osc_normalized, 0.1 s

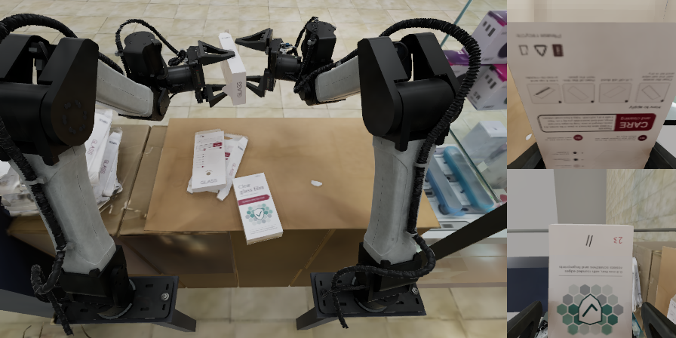R 481 5 205, 24 97 -1, -3 0 -100, 93. L 435 29 206, 22 -98 1, 3 2 100, 81. Camera -85 -5 555, 58 -3 -82, -2 -100 2

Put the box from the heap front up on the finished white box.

[-0.016, 0.026, 0.000, 0.000, 0.000, 0.020, -0.99, 0.000, 0.000, 0.000, 0.000, 0.000, 0.000, -0.67]
